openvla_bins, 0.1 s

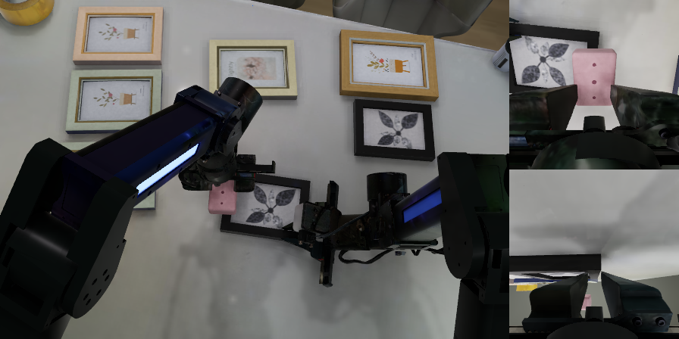R 60 111 840, -84 9 54, -14 92 -37, 16. L -52 28 809, 4 37 93, -100 -3 5, 35. Camera 846, 4 -35 -94

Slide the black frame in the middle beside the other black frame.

140 127 129 128 128 128 0 131 135 127 128 128 127 73
